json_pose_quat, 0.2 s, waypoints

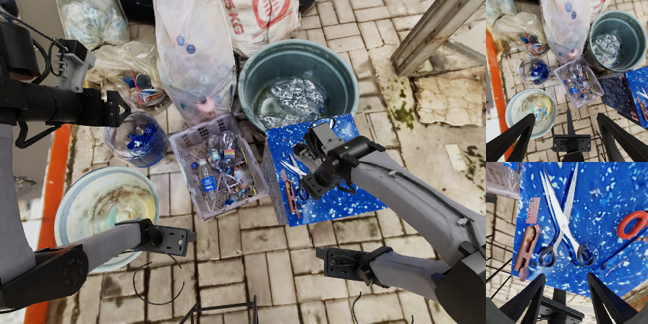R 214 -164 54, 0 0 -100, 68 -74 0, 65. L 273 353 297, 46 -2 -89, 2 -100 3, 92. Camera 55 0 713, 29 9 -95, 12 -99 -6
{"right": {"position": [0.214, -0.164, 0.054], "rotation": [0.001, -0.932, -0.363, 0.001], "gripper": 0.065}, "left": {"position": [0.273, 0.353, 0.297], "rotation": [0.012, 0.971, 0.011, 0.238], "gripper": 0.092}}

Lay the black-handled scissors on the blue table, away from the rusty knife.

{"right": {"position": [0.236, -0.183, 0.061], "rotation": [0.000, -0.849, -0.529, 0.001], "gripper": 0.071}}
